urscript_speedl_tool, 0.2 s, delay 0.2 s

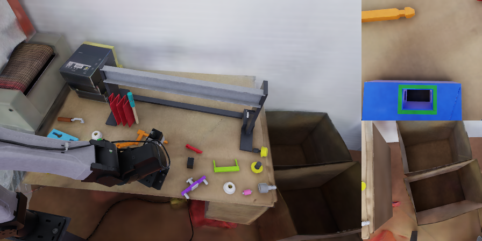R 451 361 250, 8 86 50, 99 -1 -15, 92. L -90 641 285, 25 85 46, 88 -1 -47, 92. Camera 673, 0 81 58, 100 0 0

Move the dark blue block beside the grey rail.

speedl(in_tool([0.000, 0.000, 0.000, 0.00, 0.00, 0.00]), a=5) # right
rq_move(0) # right
speedl(in_tool([-0.002, -0.005, 0.002, 0.00, 0.00, 0.01]), a=5) # left
rq_move(0) # left
